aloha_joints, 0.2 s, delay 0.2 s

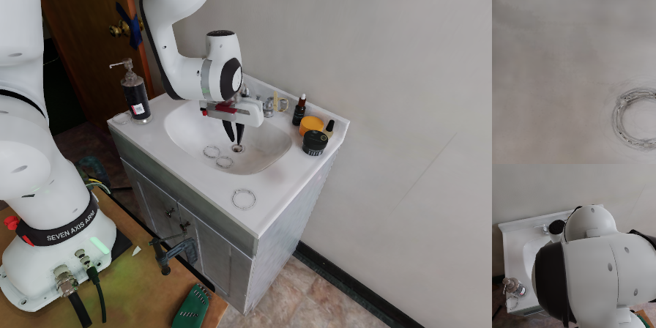R joints -19 18 11 -141 -35 163 -123, 485 -52 -27, 8 -11 -99, -20 97 -13, 18. Camera -39 -440 534, 58 38 -72, 59 -80 6
[-0.334, 0.314, 0.188, -2.463, -0.604, 2.852, -2.146, 0.22]

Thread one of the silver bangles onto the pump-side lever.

[-0.332, 0.352, 0.194, -2.450, -0.608, 2.873, -2.151, 0.21]
